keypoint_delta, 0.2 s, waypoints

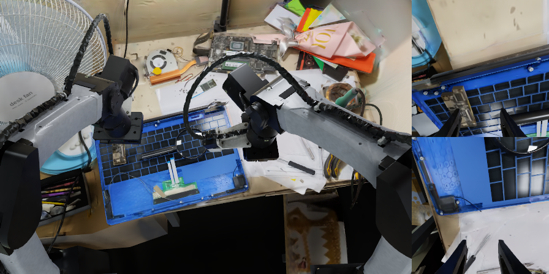R 102 743 260, -6 100 -1, -7 1 100, 38. L -183 781 301, 4 100 4, 100 -4 -4, 48. Camera 810, 0 93 36, 100 0 0

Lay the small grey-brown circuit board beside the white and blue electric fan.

R500500500501500495500500504 L485490490504500507495500492
